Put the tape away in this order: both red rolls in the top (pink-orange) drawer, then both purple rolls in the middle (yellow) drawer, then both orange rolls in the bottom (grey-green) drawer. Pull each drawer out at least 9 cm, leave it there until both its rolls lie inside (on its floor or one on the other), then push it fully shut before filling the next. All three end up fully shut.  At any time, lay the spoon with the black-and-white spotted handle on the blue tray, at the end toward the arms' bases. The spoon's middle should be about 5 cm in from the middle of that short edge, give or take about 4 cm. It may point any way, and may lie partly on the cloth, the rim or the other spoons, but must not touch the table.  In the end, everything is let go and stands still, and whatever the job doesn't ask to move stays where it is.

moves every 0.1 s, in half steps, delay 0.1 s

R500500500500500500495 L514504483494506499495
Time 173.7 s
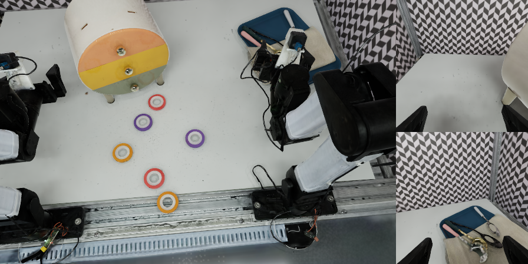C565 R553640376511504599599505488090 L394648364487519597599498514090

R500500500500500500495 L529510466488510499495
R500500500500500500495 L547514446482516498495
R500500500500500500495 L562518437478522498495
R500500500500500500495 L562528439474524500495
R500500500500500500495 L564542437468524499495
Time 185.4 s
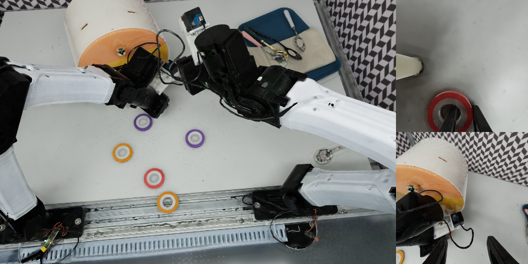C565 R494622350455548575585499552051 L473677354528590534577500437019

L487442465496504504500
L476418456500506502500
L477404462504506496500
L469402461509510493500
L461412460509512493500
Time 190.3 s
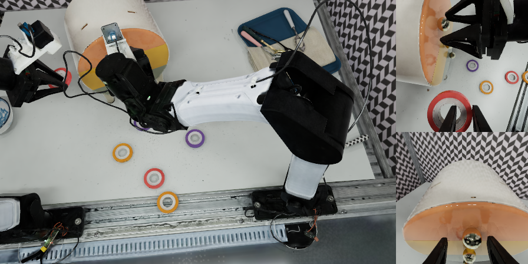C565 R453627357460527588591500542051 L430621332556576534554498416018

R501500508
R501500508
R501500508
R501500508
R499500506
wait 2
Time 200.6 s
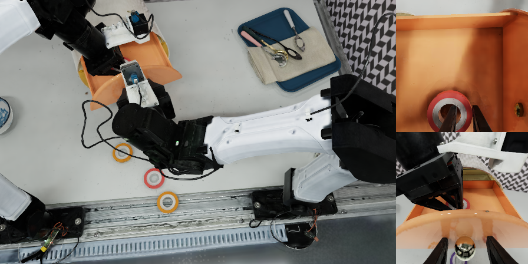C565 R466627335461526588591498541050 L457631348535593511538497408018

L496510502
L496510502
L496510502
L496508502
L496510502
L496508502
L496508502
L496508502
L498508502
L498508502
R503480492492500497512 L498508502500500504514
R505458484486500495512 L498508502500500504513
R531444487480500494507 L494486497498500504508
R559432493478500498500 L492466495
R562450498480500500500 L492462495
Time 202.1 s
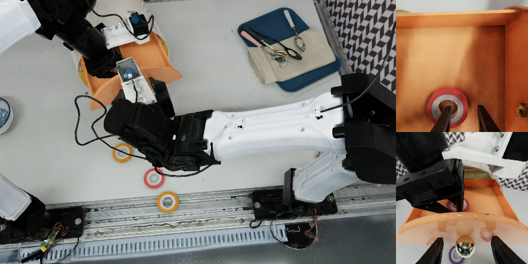C565 R467624333463533587591495541062 L457630348534593511538497408031

R569480510482500498500 L481454488
R572504523484500497500 L468454479
R584516528484498495500 L458448472496502504500
R563512516488496497500 L464456477
R555506513490494499500 L445468467498502504500
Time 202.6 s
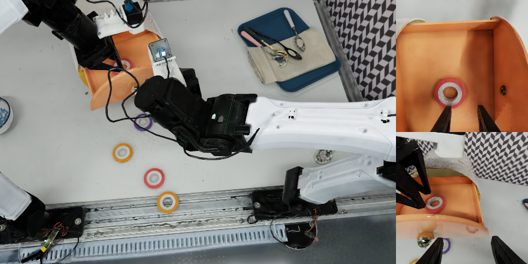C565 R480621337465540585592498539062 L456623347534594511538498407031

R553508513490492499500 L430474454498504502500
R567514518488494497500 L413472444500506502500
R561508517490494497500 L414480430500508500500
R541502508492492499500 L427490419500512500500
R528504502494490497500 L437500414498512498500
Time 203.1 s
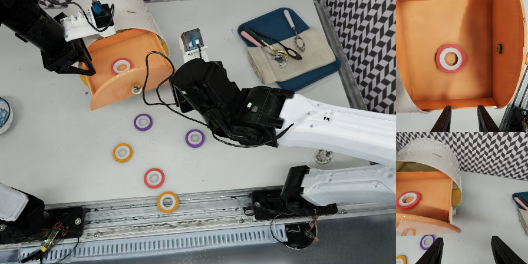C565 R495623342467546583593499537062 L441619340531594511538499407031

R516504497496492498500 L458510412498512496500
R509500495496492500500 L474516409499510494500
R503496494 L488524407499510494500
R502494496 L507530418503510492500
R504492496 L523536428505508492500
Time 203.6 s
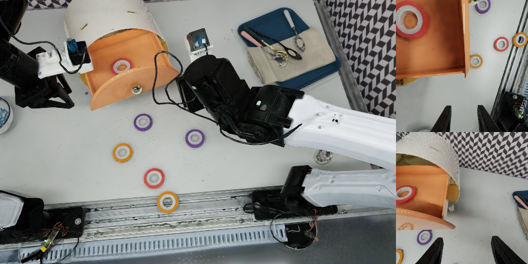C565 R497625342466548581592498540062 L433624323531595508533497406031

R504490498 L536540435505506492500
R504490496 L545544446503504494500
R504490498 L548546456
R504490498 L549550464
R504490498 L551552472504494500500
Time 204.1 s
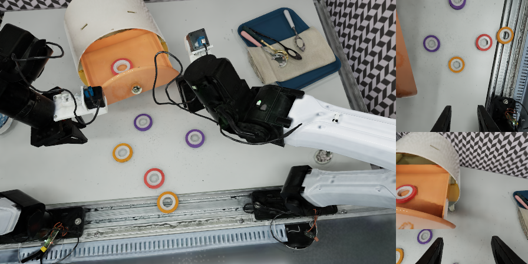C565 R497625342465549580591498541062 L440634308534594505524496403031

R504490498 L554550477506492501500
R504490498 L558548483506490501500
R504490498 L539530495506488499500
R502494498 L540530500506488499500
L547538496506490499500
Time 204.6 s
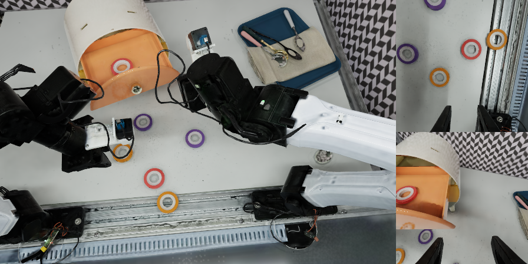C565 R497624342464548580591499541062 L450645300532595504522497402031

L558554485504494500500
L562558483504494502500
L565554492506492501500
L569550494506490499500
L550534502506490497500
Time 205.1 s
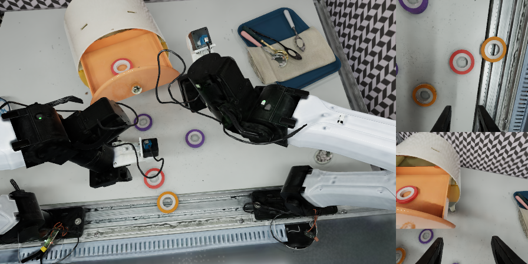C565 R497624342464548580591499541062 L460656295528596503520497402031

L542530506507490495500
L536528505507492495500
L534534501504494498500
L530534499
L526526502504496498500
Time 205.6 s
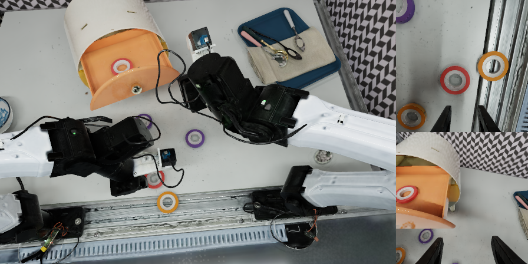C565 R497624342464548580591499541062 L468664293527596504521498402031

L520516504504496496500
L514514505504496498500
L509514507
L506518505
L504520504
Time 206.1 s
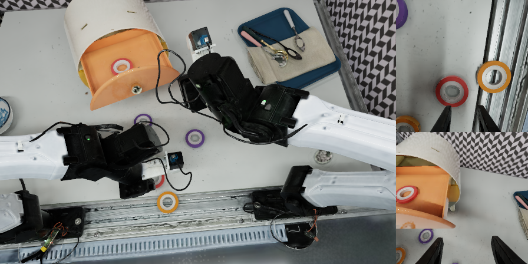C565 R497624342464548580591499541062 L471668293528596505522499402031

L502520502
L502516502
L502510504
L502504504
L502502504
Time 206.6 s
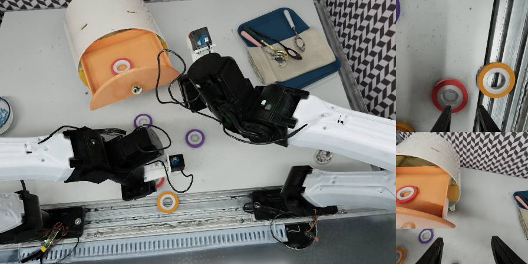C565 R497624342464548580591499541062 L471670293528596505522498402031

L500504504
L498504504
L498504504
L498502504
L498504502
L498504504
L498504504
L496504504
L496502504
L498502504
L498502504
L496502504
L498502504
L498502504
L496502504
L496502504
L498502504
L498502504
L496502504
L496502504
L498502504
L496502504
L496510504
L496518504
L496526504
L497526506
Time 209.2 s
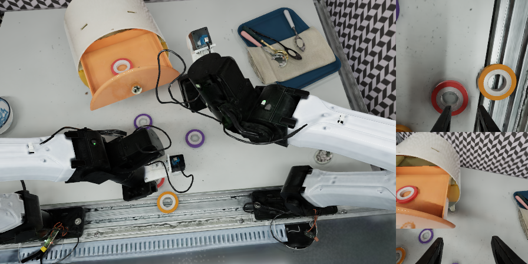C565 R497624342464548580591499541062 L472671293529596505522499402031

L501518506
L503514508
L501514508
L499516506
L497518506
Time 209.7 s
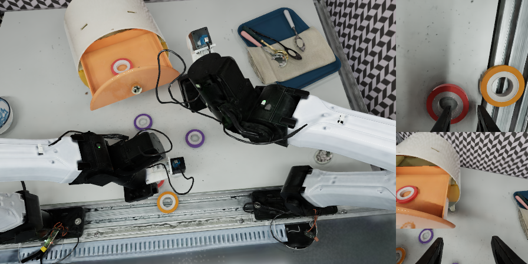C565 R497624342464548580591499541062 L472675292528596505522498402031

L499518508
L499514508
L499510508
L497504508
L497504508
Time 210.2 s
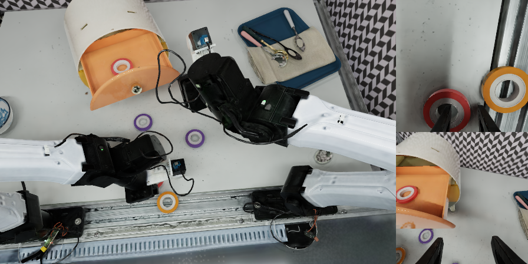C565 R497624342464548580591499541062 L472678292528596505522498402031

L495504506
L495504506
L495504506
L493504505
L495504506
L495502506
L496504504
L496504504
L496504504
L496504504
L496504504
L496504504
L496504504
L496502504
L496502504
L496502504
L496502504
L496504504
L496504502
L496504502
L496502502
L496502502
L496504502502500500495
L496502502502500500495
L496502502500500500494
L496502500500500502494
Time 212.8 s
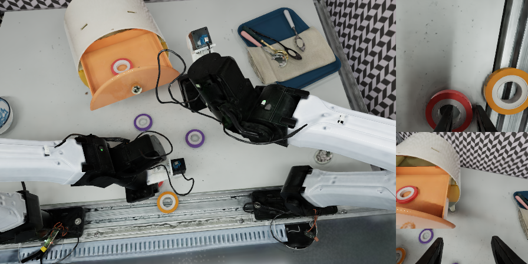C565 R497624342464548580591499541062 L472678293528596506522500403026

L496502498500500502494
L496502498498500502494
L496502498498500502494
L496502498498500502494
L496502498498500502495
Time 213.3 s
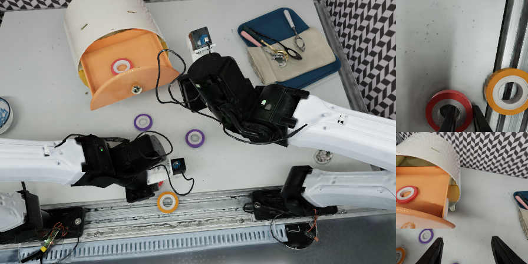C565 R497624342464548580591499541062 L472678293529596507522500403019

L496502498498500502495
L496478498498500502507
L496454498
L476420498
L462390503500498498500
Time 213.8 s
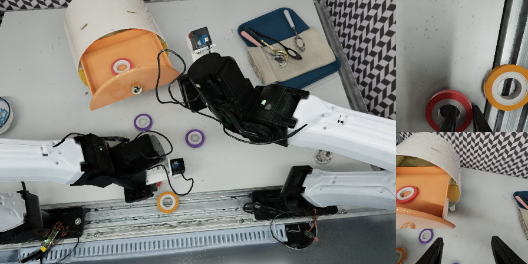C565 R497624342464548580591499541062 L471676293527596506522500403018

L433376510500496496500
L407380512498494500500
L392390516495494506500
L392394518491498505500
L397394525491500505500
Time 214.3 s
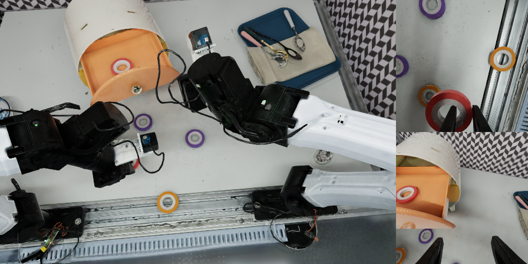C565 R497624342464548580591499541062 L459653299531594512530502405018

L403394528492502503500
L411394528492504501500
L417396531492506497500
L424398537492506495500
L432402542490508495500
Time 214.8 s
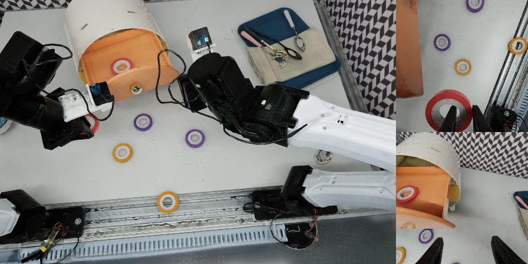C565 R497624342464548580591499541062 L440632313529594516541503409018

L449404552493510493500
L464406561493510491500
L499432556493512491500
L527458553493512491500
L544476544491510493500
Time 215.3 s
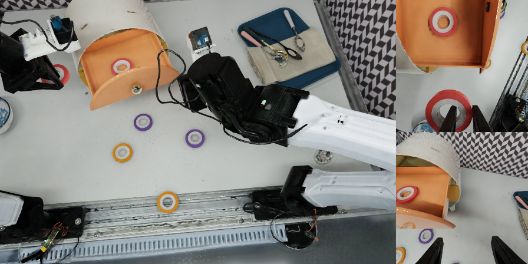C565 R497624342464548580591499541062 L430616331530594516544502410018

L563494538493510493500
L576504531497510494500
L582516525496508496500
L560506521
L555512531
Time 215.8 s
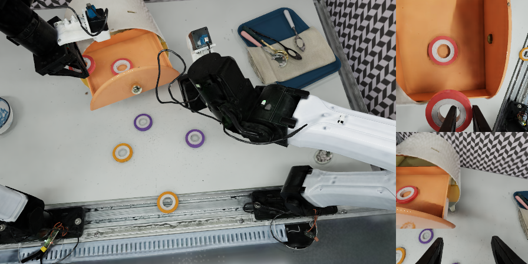C565 R497624342464548580591499541062 L442619339530595508536497407018

L551516533504498496500
L555520531
L550526529
L538522525
L528520521
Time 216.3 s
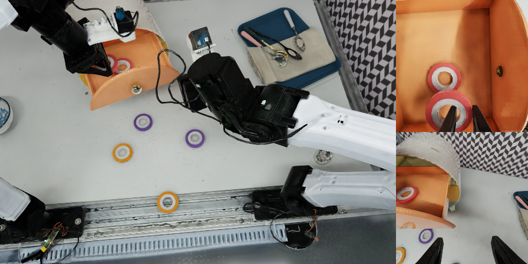C565 R497624342464548580591499541062 L451624344530595509536497407018

L525516516
L523514514
L521512510
L519512508
L518512506
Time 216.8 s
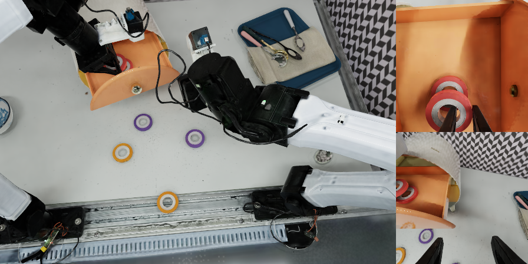C565 R497624342464548580591499542062 L454628347531595511537498407018

L518512506
L516510505
L514506501
L510504499
L508500497
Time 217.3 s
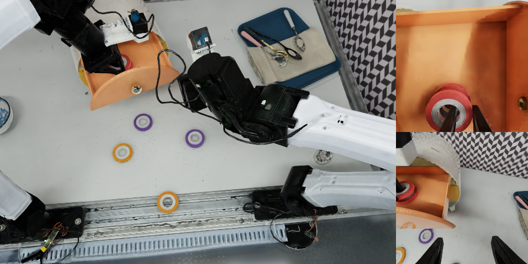C565 R497624342464548580591499542062 L456630348531595511537499407018

L508500497
L506500497
L506500497
L506500497
L506500497
L507500495
L507500495
L506500497
L506498497
L506498497
L508498497
L506498497
L506498497
L508498497
L508498497
L506498497
L506498497
L506498497
L508498497
L508498497
L506498497
L506498497
L506498497
L506498497498500498514
L506498497498500498513
L506498497498500498508
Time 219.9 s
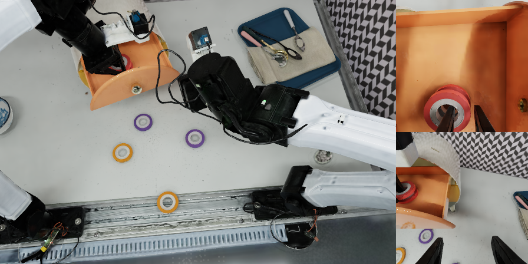C565 R497624342464548580591499542062 L456630348531595511537498407027

L506498497
L504498498
L504498498
R479502486506500503500 L493484489
R458504472510500505500 L482468480
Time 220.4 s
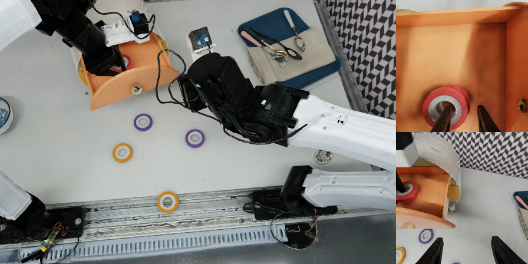C565 R497624342464548580591499541062 L456630348531595511537498407031

R437508460514502505500 L468454471
R429516458515506507500 L461438462
R433516462517510508500 L453424462505500494500
R460506478515512509500 L465434467505502492500
R462502481517514512500 L472454473507498485500
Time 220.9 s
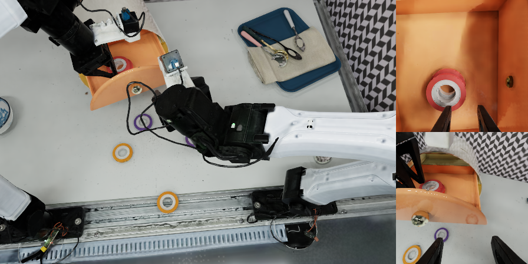C565 R483626333459542581589497546062 L451625345530595510538498408031

R454500476519514514500 L476474482508496479500
R435506462519510512500 L473484488508492473500
R450504471515508511500 L484482497510494477500
R458490502513510513500 L475466492517492471500
R461484527511512515500 L460456478521490468500
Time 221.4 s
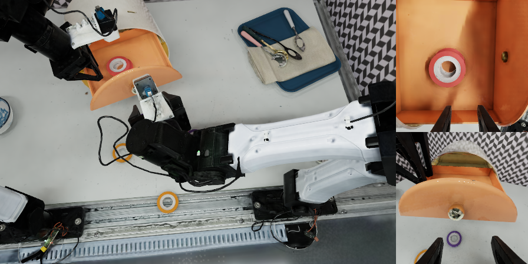C565 R472628326459533585589495545062 L445624342537592514544496410031

R461490531509510511500 L454454474519490468500
R466498543508506505500 L453460468523492468500
R473500554506504501500 L455476466523494468500
R478498546 L463490469516498473500
R467502551 L474488476518500478500
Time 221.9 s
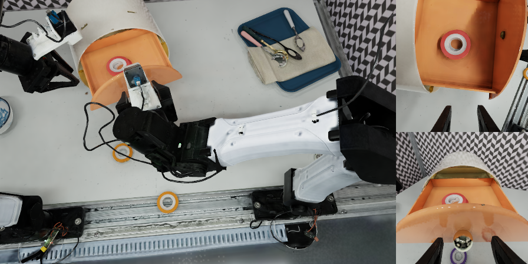C565 R467627334462527588592499539062 L432621336547584527554497416031

R461506559 L485484483520504480500
R461508551 L491488485516504483500
R461508559 L499484492513504487500
R459508557500494498500 L508480497511506489500
R461508551500494498500 L508482499509506491500
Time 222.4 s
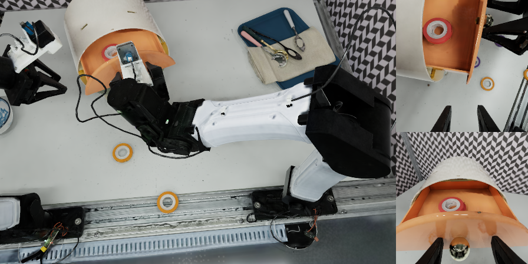C565 R462626346463527589592499538062 L428622333553579532556497417031

R466512547500494498500 L506484499509506493500
R469512537500494498500 L506484499509504493500
R471512536500494498500 L506484499507504495500
R473512530500494498500 L504486496507504495500
R476512524498494498500 L504486496507504495500
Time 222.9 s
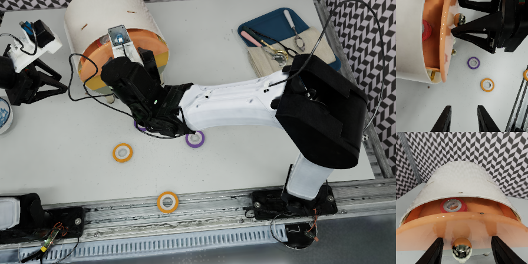C565 R457626356463527589592499539062 L428622333554578533555497416031

R478512520 L504486496507504495500
R480514516 L504484496507502495500
R485518511 L504486496507502495500
R485520511 L504484496507502495500
R485522513 L504486496507502495500
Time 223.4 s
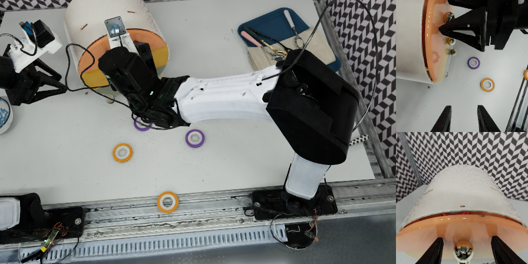C565 R455625359461526588592500540062 L428622333554578533555498416031

R484522517 L504486496507502495500
R487522511 L504484496507502493500
R489522507 L504484496507502495500
R491522505 L504484496507502495500
R492522503 L504484496507502495500
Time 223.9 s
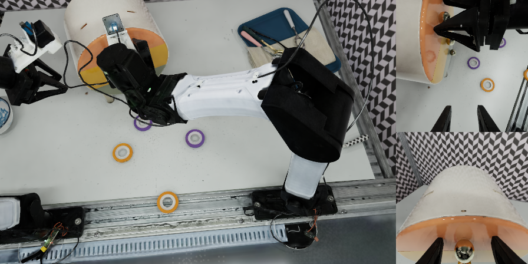C565 R454625361461526588592500540062 L428622333554578533555498416031

R492522503 L504484496507502495500
R492522503 L504484496507502495500
R494522503 L504486496505502494500
R492522503 L504492498502502496500
R494520503 L502496500
R496516504
R496514504
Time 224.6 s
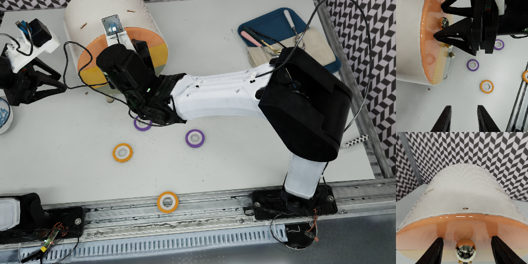C565 R453626361461527588591499541062 L429620333556576534554498416031

R496514504
R496514504
R496514504
R496514504
R496512502
R498510502
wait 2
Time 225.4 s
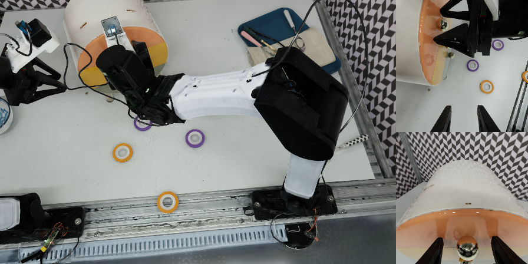C565 R453627361461528588591498541062 L429620333556576534554498416031

hold
R508500481502500502495
R515500463502500502495
R541506447498498500495 L512516501
R566506438494498497495 L524532502498498504500
R563488447496500502495 L526536502
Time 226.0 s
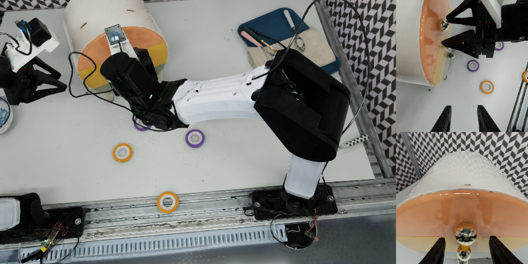C565 R456632358461530587590496542056 L429620333556576534554498416031

R569484466494498503500 L534552505495496510500
R576504479490496501500 L537560511497492512500
R586526482486494495500 L541568512497492514500
R590530486484492495500 L541574516499490516500
R586526486484490495500 L540574524499486516500
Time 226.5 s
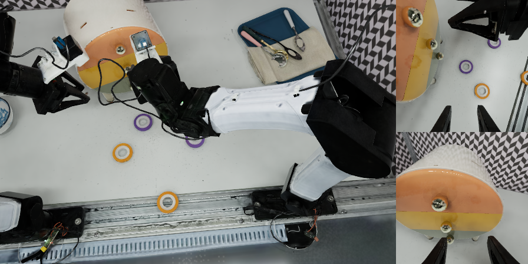C565 R469631354459534585590497544052 L438630331554579528551495414031

R582526481482486494500 L544578526499486516500
R576528479485486493500 L544580528499486516500
R570532476485486491500 L544580528501486516500
R566534476485484489500 L544578528501486516500
R554532477487486491500 L546576526503486514500
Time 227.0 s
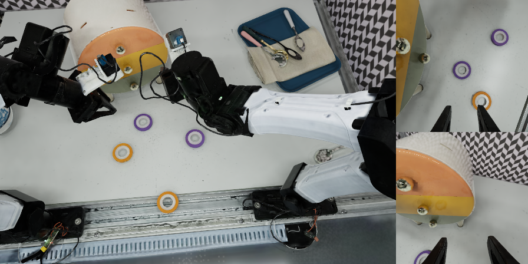C565 R485634354456541580588500548052 L449645332547585523552495415031

R542528478489488491500 L546576526503486514500
R530526475491488493500 L546574524503486514500
R520522476493490493500 L530552523505486510500
R516518477494494495500 L522548520505488509500
R512512483496496496500 L517544518505488507500
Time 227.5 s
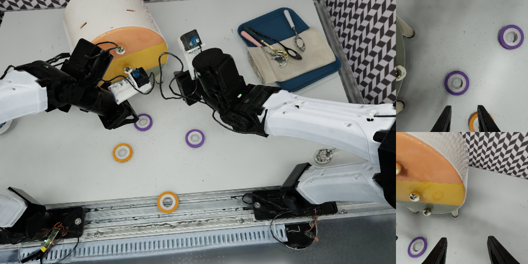C565 R491637354454546576585500552052 L458658334540589521554496416031

R512512483 L517550512503492508500
R511510485 L516550505503492508500
R511510485 L512542505503494508500
R511510485 L507530507505494507500
R511508485 L503528506506494505500
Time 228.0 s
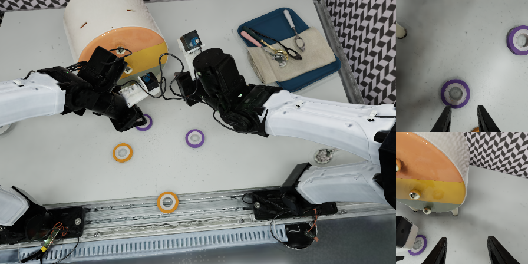C565 R491637353454547575585500553052 L461665336537590521556496417031

R511508487 L502526504506494505500
R511508485 L500530502504496504500
R511508487 L500532500503496506500
R511508487 L500534498503496506500
R511508487 L498528498503496506500
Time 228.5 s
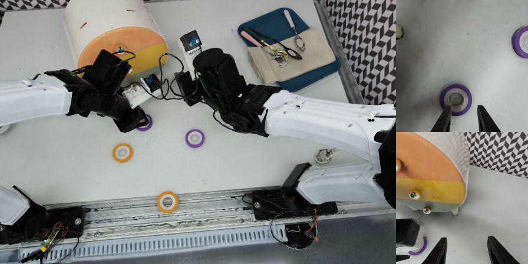C565 R491637353454547575585500553052 L462668337537590522557497418031

R511508487 L498522498504496504500
R511508487 L496516500504496504500
R509506487 L496516500504496504500
R505504490 L494516497503496506500
R503504494 L494516497501496506500
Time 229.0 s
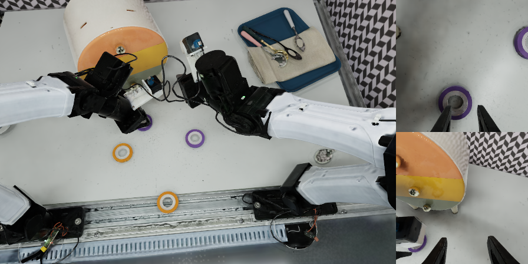C565 R493638352454548575585499553052 L463669337537590522557497418031

R502504498 L494516495501496506500
R502504498 L494516495501496506500
R500504498 L494516495501496506500
R500504496 L494516495501496506500
R500504496 L494514495503496506500
R500504498 L494516495503498506500
L494516495503498506500
L494516495501498506500
L494514495501498506500
L494514495501498506500
L494514495501498506500
L494514495503498506500
L494514495501498506500
L494514495
L496512498
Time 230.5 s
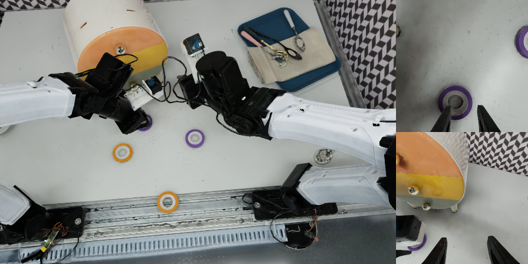C565 R493638352454548574585499553052 L463670337536591523557498418031

L496512498
L496512498
L496510498
L496510498
L496510498
L497520492
L497528488
L497532486
L497532490
L498526498504496502500
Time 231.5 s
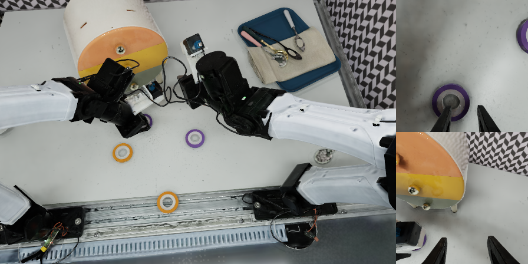C565 R493638352454548574585499553052 L462673335535591521557497418031

L500524502506496501500
L500526502506496503500
L500526502
L500524502
L498518502
